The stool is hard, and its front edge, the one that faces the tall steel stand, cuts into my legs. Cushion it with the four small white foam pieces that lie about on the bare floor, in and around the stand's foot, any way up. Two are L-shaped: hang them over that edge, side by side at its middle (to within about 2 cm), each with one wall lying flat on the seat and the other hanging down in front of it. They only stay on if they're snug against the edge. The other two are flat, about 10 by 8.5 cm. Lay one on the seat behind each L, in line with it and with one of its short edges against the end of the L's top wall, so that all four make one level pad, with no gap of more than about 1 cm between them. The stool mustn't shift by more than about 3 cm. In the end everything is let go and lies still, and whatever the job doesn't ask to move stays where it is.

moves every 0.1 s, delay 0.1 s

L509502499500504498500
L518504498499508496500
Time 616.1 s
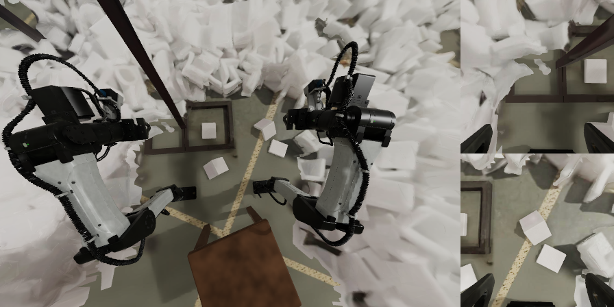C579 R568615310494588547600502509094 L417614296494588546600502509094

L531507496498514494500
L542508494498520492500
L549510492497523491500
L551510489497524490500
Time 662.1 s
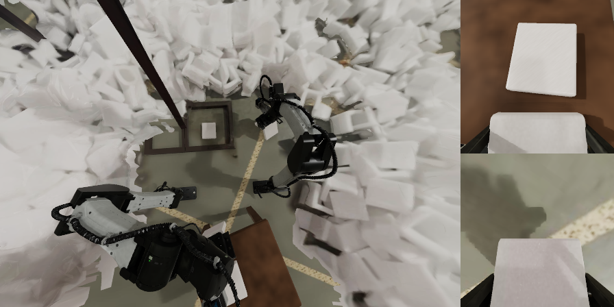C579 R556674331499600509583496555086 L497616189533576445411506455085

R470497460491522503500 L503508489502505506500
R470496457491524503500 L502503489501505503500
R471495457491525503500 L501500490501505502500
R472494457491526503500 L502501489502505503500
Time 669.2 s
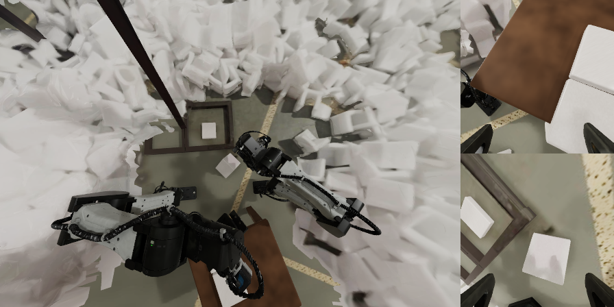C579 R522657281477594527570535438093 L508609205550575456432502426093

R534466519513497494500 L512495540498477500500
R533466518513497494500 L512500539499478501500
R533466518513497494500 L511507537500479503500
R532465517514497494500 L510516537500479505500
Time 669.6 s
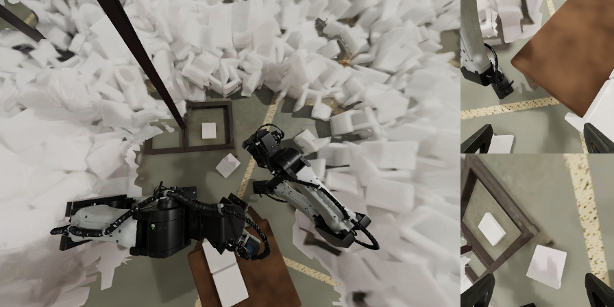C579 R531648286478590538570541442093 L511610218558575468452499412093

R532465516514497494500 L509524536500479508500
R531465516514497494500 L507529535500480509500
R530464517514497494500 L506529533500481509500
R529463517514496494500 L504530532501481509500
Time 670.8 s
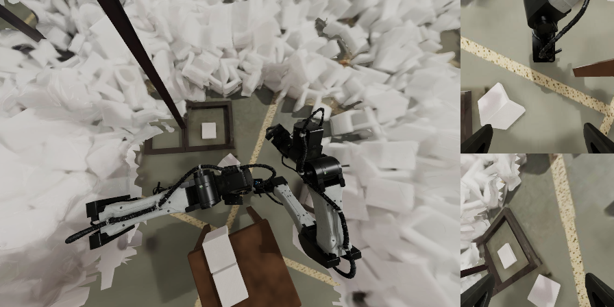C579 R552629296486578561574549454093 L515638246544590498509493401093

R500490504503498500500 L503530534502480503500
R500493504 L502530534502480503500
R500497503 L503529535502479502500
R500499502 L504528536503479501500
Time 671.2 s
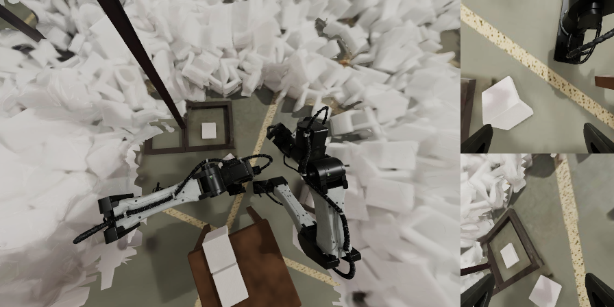C579 R552626297485576563575550457093 L515649255539592505528494404093

L504528536503479499500
L504528537503478498500
L504527538503478497500
L505526538504478496500
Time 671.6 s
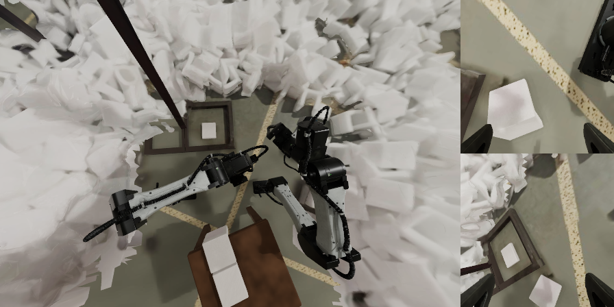C579 R552626297485576564575551458093 L516658264536592513547494412093

L504517528504484497500
L502516524503486498500
L501515522503487498500
L498519522502487499500
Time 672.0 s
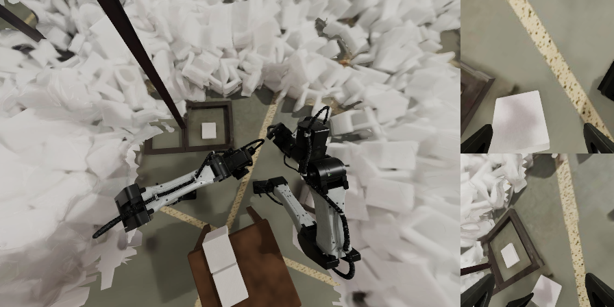C579 R552626297485576564575551457093 L517665272536591521560494420093

L497516517501490500500
L497513513501492501500
L497512510501494502500
L495513509501495503500
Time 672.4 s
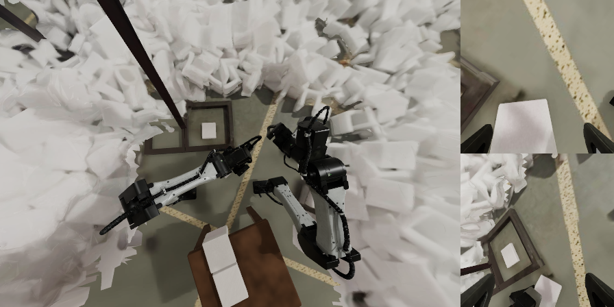C579 R552626297485576564575551457093 L517669276535591523567493426093

L494514508500495504500
L493513507500496504500
L493512507500496503500
L493512507500496503500
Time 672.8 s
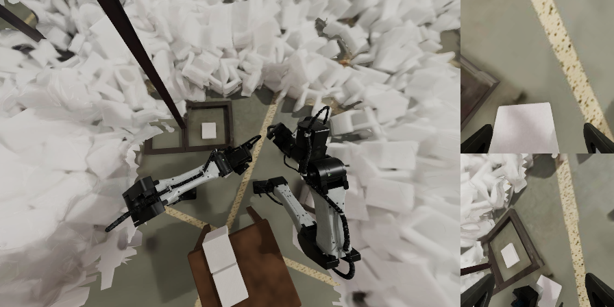C579 R552626297485576564575551457093 L517673277533591524569494428093

L493511506501496503500
L494509505501497503500
L494506504501498503500
L495505504501498503500
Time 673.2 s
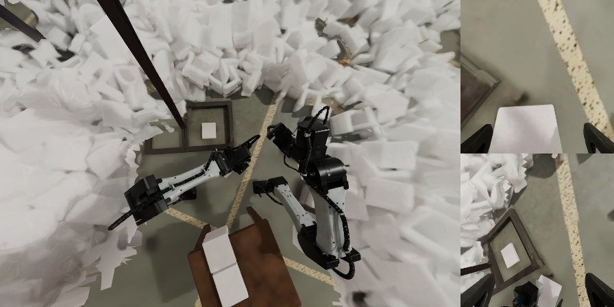C579 R552626297485576564575551457093 L517675277532592524570494429093

L495504504501498503500
L495504504501498503500
L496503503
L496501503
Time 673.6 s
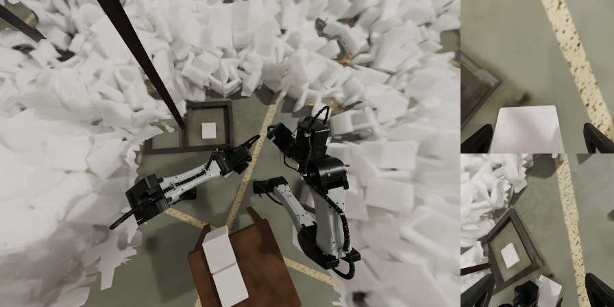C579 R552626297485576564575551457093 L516676278531592525571495430093

L497501502
L498501501
hold
hold
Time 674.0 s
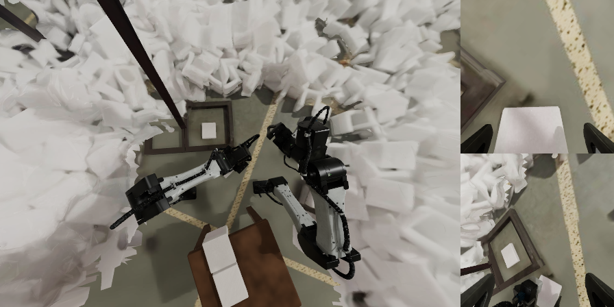C579 R552626297485576564575551458093 L516676279530592526572496431093

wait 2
L495507500498499502500
L491513501497498504500
L491512501497499504500
L493509499498499503500
L496504497
L497503497
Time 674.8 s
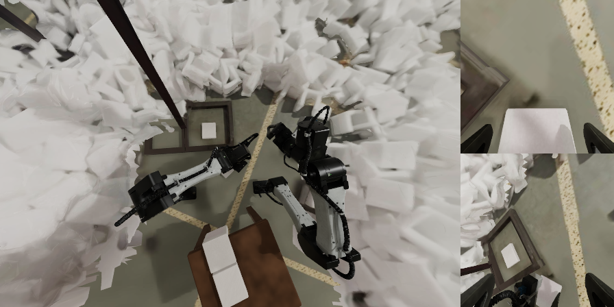C579 R552626297485576564575551458093 L514678280527593525573497432093

L497503497
L497503497
L495510496498501503500
L494517495497501505500
L494521494496501506500
L495520495496501506500
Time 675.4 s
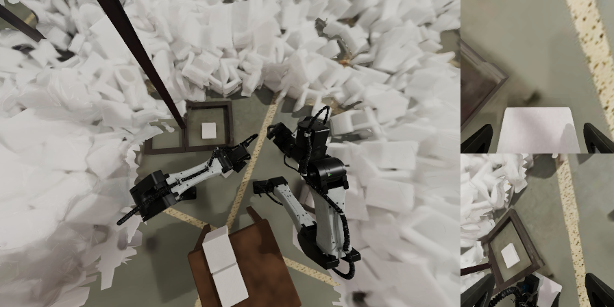C579 R552626297485576564575551458093 L513682279524594523573498432093

L497517494497501505500
L498516492497502505500
L499511494498502503495
L500506496499501502495
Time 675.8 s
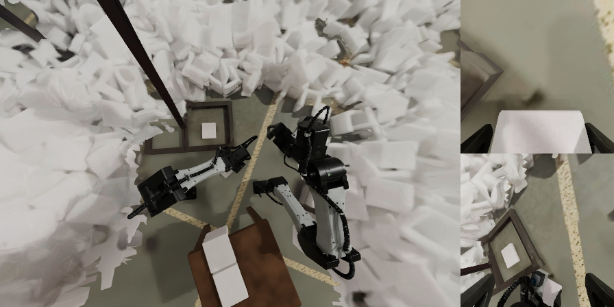C579 R552626297485576564575551458093 L511687278518596520574500432092

L500503496499501501495
L500502497499501501495
L501502497499502501495
L501502497499502501495
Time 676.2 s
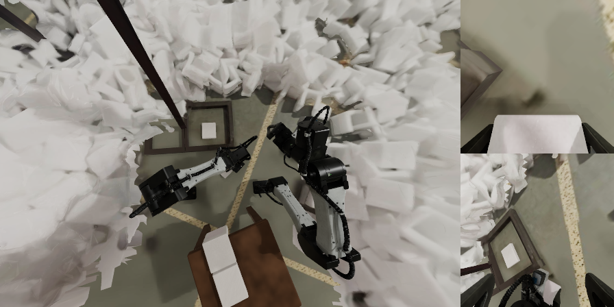C579 R552626297485576564575551458093 L511688278518597519574500432086

L501501497499501500495
L501501497500501500495
L501499499500501499509
L501497500
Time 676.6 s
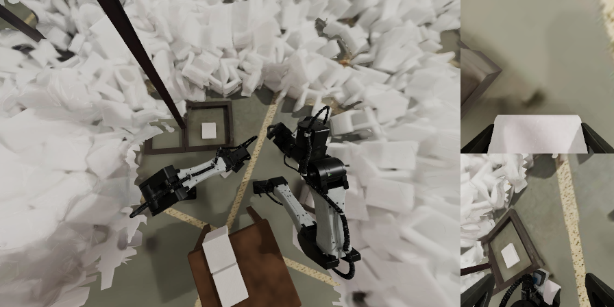C579 R552626297485576564575551458093 L511688278517597519574500432084

L500497500
L500497500
L501497501
L501497500
L501487501502500496500
L501477501503500494500
L501468500505500491500
L501459500506500488500
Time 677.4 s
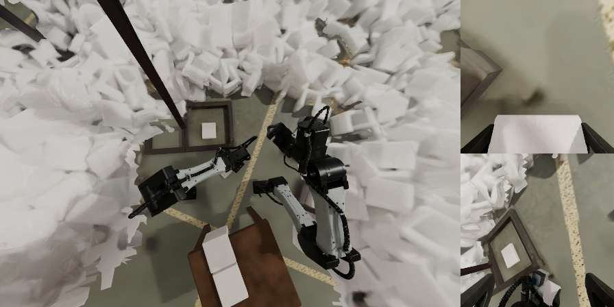C579 R552626297485576564575551458093 L511687278519596520574500432085

L502466501505500490500
L502478501504500493500
L501489501502500496500
L501492500501500497500
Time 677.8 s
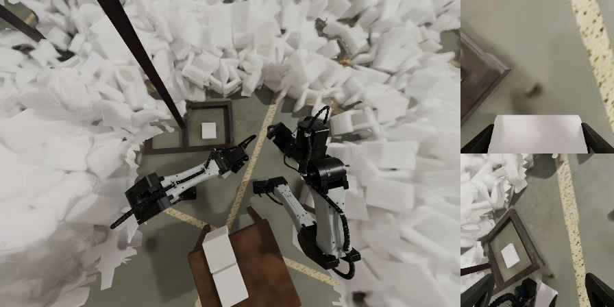C579 R552626297485576564575551458093 L511680278525594523574498432085

L502491501501500497500
L502491501502500497500
L502491501502500497500
L502492501501500497500
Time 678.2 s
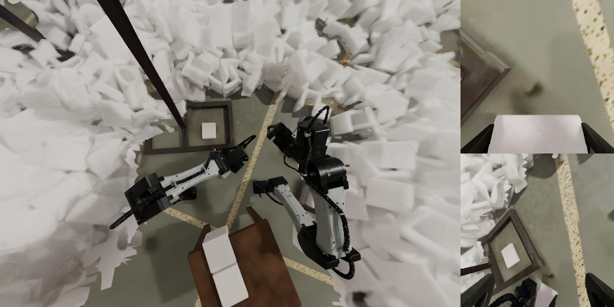C579 R552626297485576564575551458093 L511679278525594524574497432085

L502495501
hold
hold
hold
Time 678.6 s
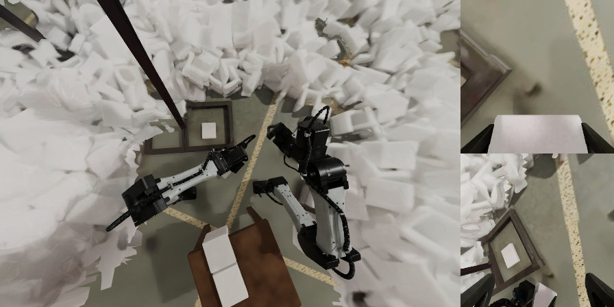C579 R552626297485576564575551458093 L511678278527593525573497432085

L502494495499505498500
L504488489498509497500
L506476481497516495500
L508468474497521494500
L509463469498525493500
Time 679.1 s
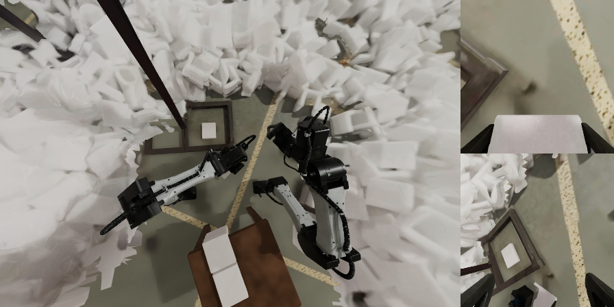C579 R552626297485576564575551458093 L512673276531592522568495427085

L512459466498528492500
L514456465499529491500
L515454466499529490500
L516454464499530489500
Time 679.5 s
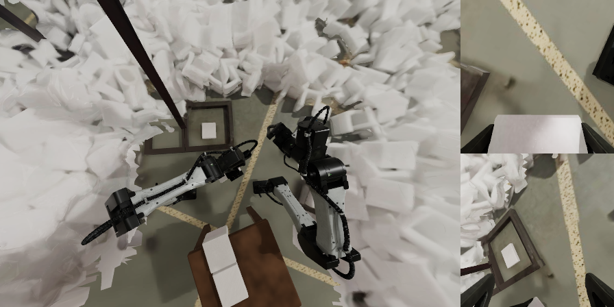C579 R552626297485576564575551458093 L513663267542590513547491412085

L516455464498530489500
L516456463498530488500
L516456462497529487500
L515455461496529486500
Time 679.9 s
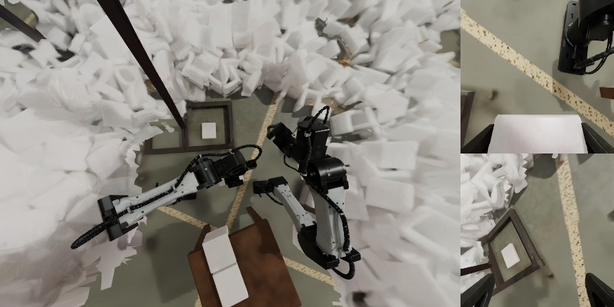C579 R552626297485576564575551458093 L517651258552585500521487403085

L515454461496529485500
L513451461496528484500
L511449460496528484500
L508447459496528483500
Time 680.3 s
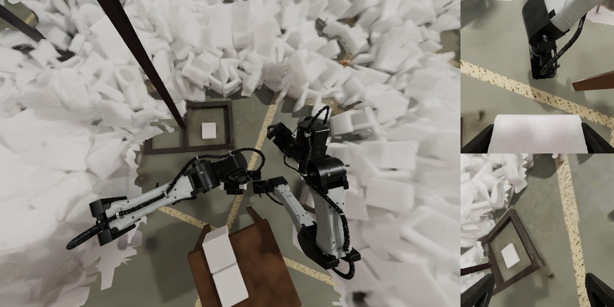C579 R552626297485576564575551458093 L520641249560578485495484401085

L505445458496528482500
L502446457497528482500
L499446456497528481500
L498449457497527482500
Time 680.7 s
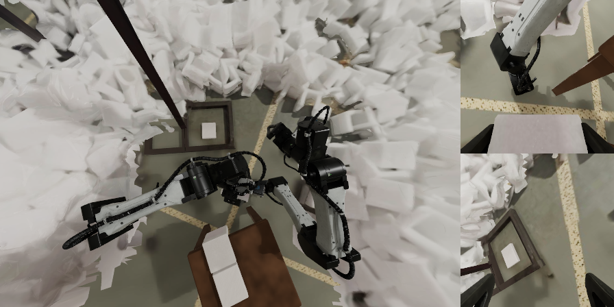C579 R552626297485576564575551458093 L521629240565570470472486405085

L497453457498526482500
L498457456498527483500
L498460456498528483500
L500466455499528484500
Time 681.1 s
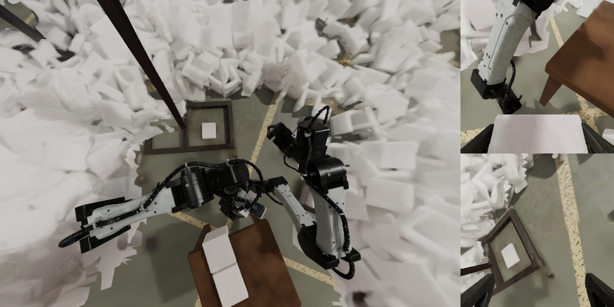C579 R552626297485576564575551458093 L521617228566559453446493416085

L502472454499528485500
L505482451498529487500
L508487451497529489500
L508491465497522492500
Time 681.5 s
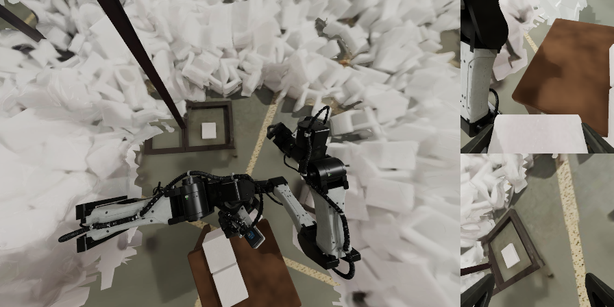C579 R552626297485576564575551458093 L521611214558552438426503433085

L510494469497519493500
L510495472497516494500
L510496470497516494500
L510495478497513494500
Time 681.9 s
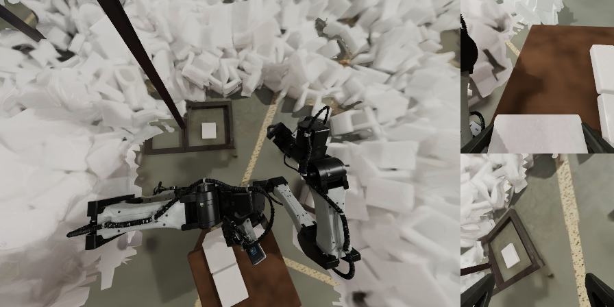C579 R552626297485576564575551458093 L522612205548551428415505447085

L509496484497509496500
L508497487497507498500
L507498487497507499500
L507500488497506500500
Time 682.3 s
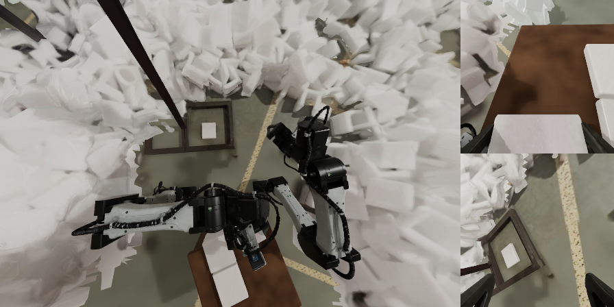C579 R552626297485576564575551458093 L523615201543551426412506453085

L507500489497505500500
L506500489497505501500
L506502489497505501500
L506503490497505502500
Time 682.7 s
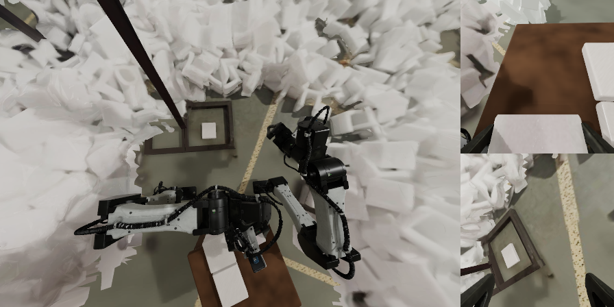C579 R552626297485576564575551458093 L523616199540552425411504455085

L506500492497504501500
L505499493497503501500
L505497494497503500500
L505497494497503500500
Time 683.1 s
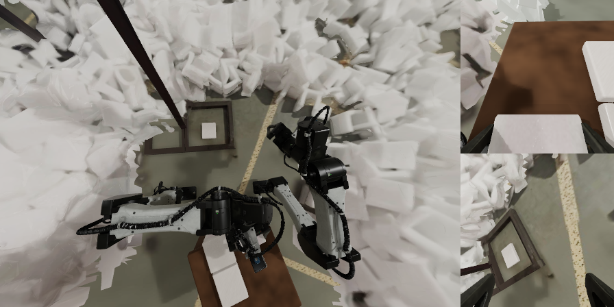C579 R552626297485576564575551458093 L523617199539552424410503456085

L505497494497503500500
L505497494497503500500
L504496495497503500500
L502495496497502499500
L500495497
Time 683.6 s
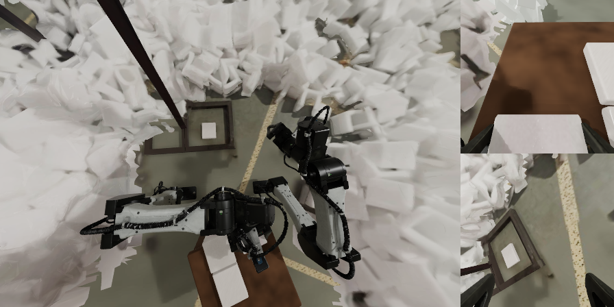C579 R552626297485576564575551458093 L524618198537552423409502458085

L500497498
L500497499
hold
hold
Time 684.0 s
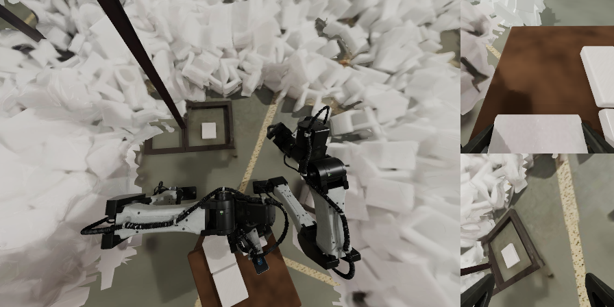C579 R552626297485576564575551458093 L524617197536550422409501459085

hold
L502501497500501500500
L503502492500502501500
L504504489500503502500
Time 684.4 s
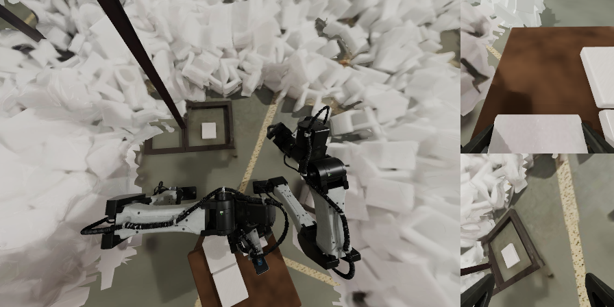C579 R552626297485576564575551458093 L524616196536550421409502459085

L506506488500503503500
L505506493500502503500
L503505497
L502504498
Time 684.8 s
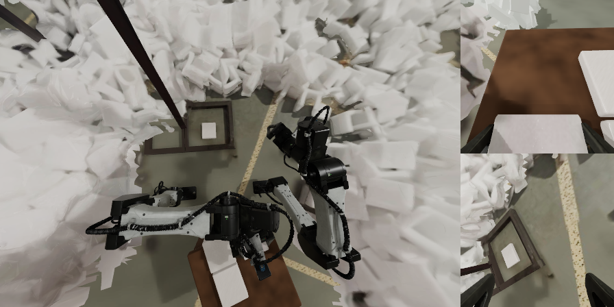C579 R552626297485576564575551458093 L525617193533550420407501462085

L502504498
L502503498
L502503498
L502503498500500501514
L502503498500500501509
L502502499500500500505
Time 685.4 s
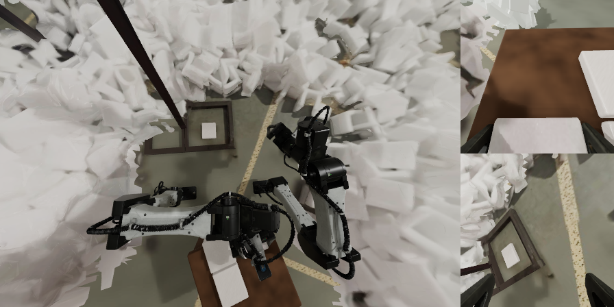C579 R552626297485576564575551458093 L526618193532551420407500463091

L500500503
L499499504
L499500504
L498500502
L498500501
L498500501
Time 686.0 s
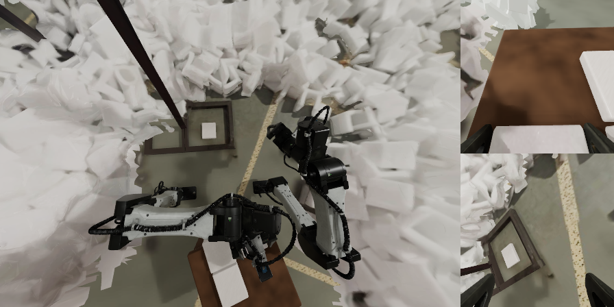C579 R552626297485576564575551458093 L526618192532550420407500464093

L498500501
L497497499497499506500
L497495498495498511500
L498492497493496516500
L500491497492494518500
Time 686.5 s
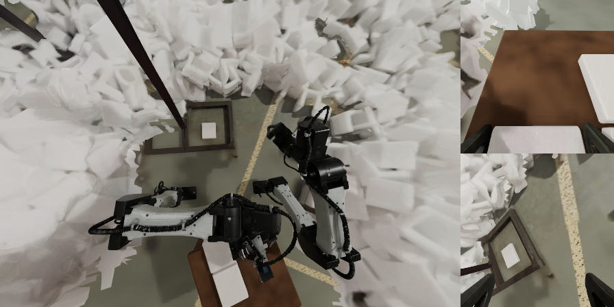C579 R552626297485576564575551458093 L526617192531550419407496462093

L502496498492493520500
L502498499492493521500
L498500498494496516500
L493502497497498511500
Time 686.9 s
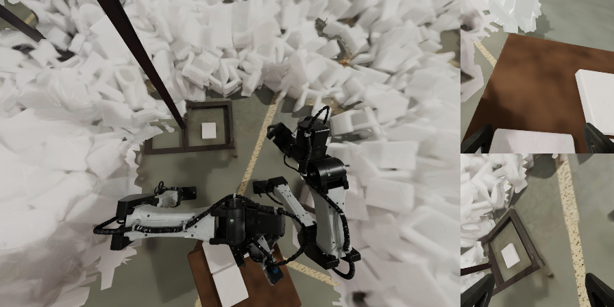C579 R552626297485576564575551458093 L527614191529548417411481458093

L489503496499500507500
L486504495500501505500
L484503495500501504500
L482504495500501503500
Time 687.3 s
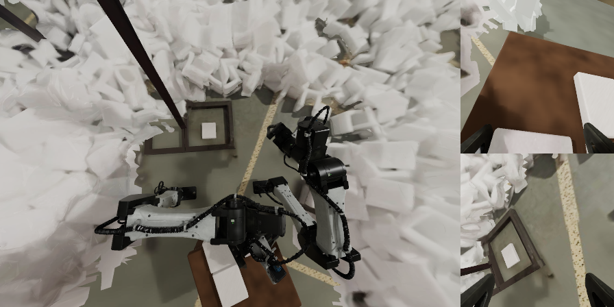C579 R552626297485576564575551458093 L526614191528548417413476456093

L483503494500502503500
L484503494500502502500
L486503494500502502500
L485504494501502502500
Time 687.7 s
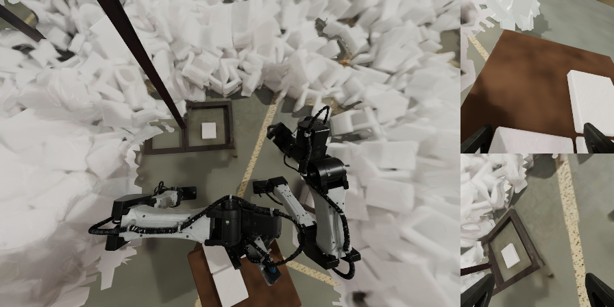C579 R552626297485576564575551458093 L523614190528548417413475457093

L488502494
L490502496
L492504497
L493505498
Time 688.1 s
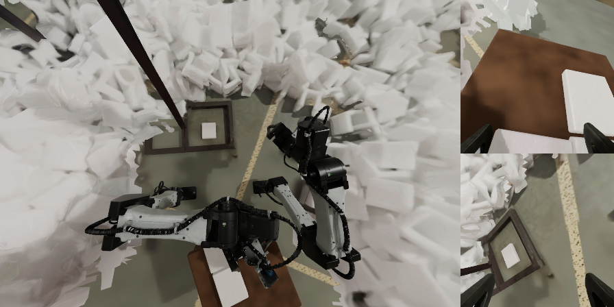C579 R552626297485576564575551458093 L521613189527548417413476458093

L493505498
L493504498
L495503499
L496502500
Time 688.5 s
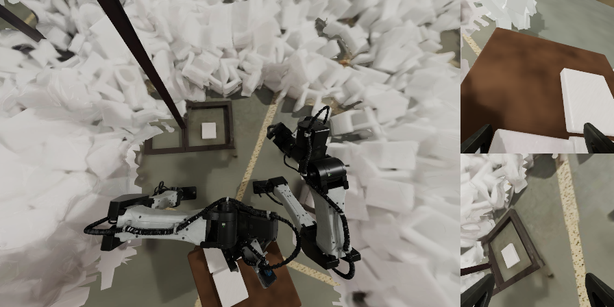C579 R552626297485576564575551458093 L520614188526548416412475458093

L498503500
L498503500
L499502501
L500502501
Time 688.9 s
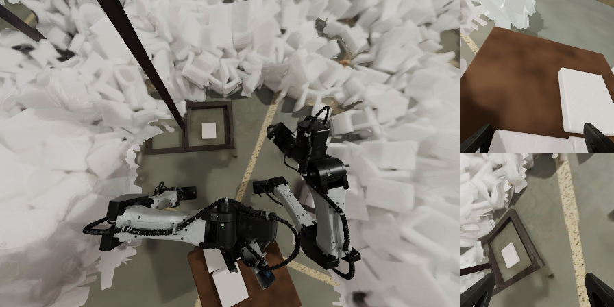C579 R552626297485576564575551458093 L519614188525548416413474459093

hold
hold
hold
hold
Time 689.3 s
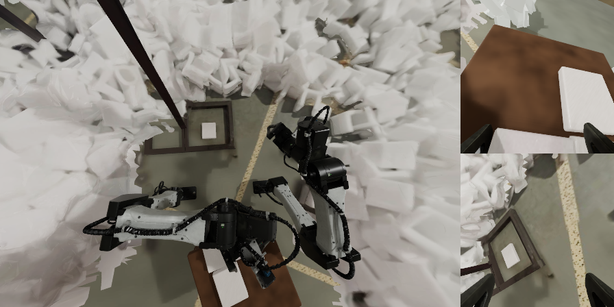C579 R552626297485576564575551458093 L519614188525549417413474458093

hold
L507491503499499497500
L513483506499498494500
L511471511500496490500
L507460515500495486500
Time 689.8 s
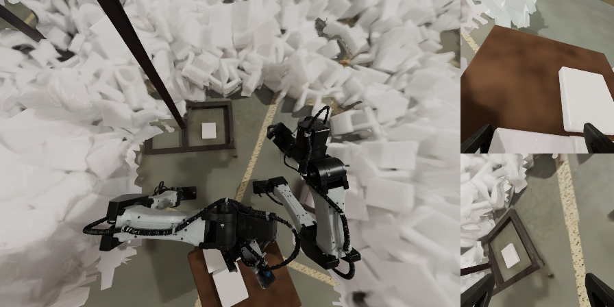C579 R552626297485576564575551458093 L520613188526549417413476458093

L506470528501490491500
L505480538502485495500
L507490544503482499500
L507496545503480501500
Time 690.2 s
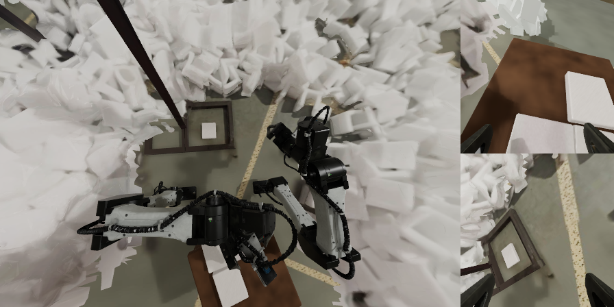C579 R552626297485576564575551458093 L521606197538548421416483449093

L507502545503479504500
L505507546503479505500
L506510547504478505500
L505512547504478505500
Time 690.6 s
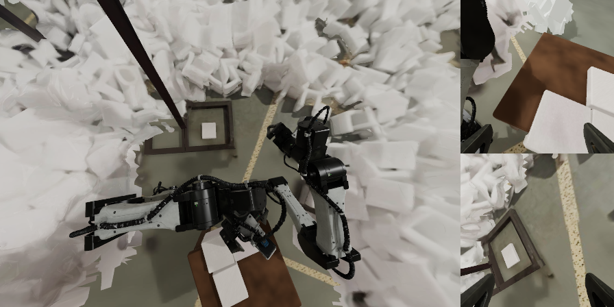C579 R552626297485575564575551458093 L522606211553551432429483432093

L505512547504478505500
L506511548504478503500
L508512548505478503500
L509513548505478502500
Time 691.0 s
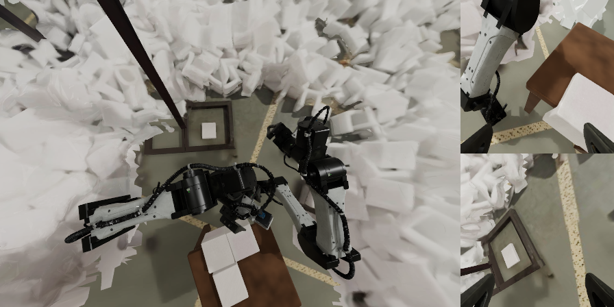C579 R552626297485575564575551458093 L522611224562557447447480417093

L511513548506478501500
L511513549506478501500
L510513549506478501500
L509513550505479501500
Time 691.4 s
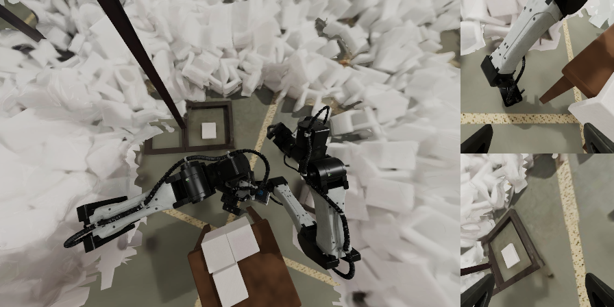C579 R552626297485575564575551458093 L522617237567564462467480408093

L507514550505479502500
L506514550505479502500
L505516550505479502500
L504519550504478503500
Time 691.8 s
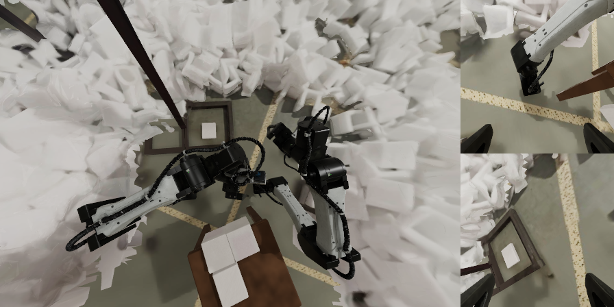C579 R552626297485575564575551458093 L521623249569569478487482403093

L503520551504478503500
L502519551504478503500
L500521551504478504500
L499523552503478504500
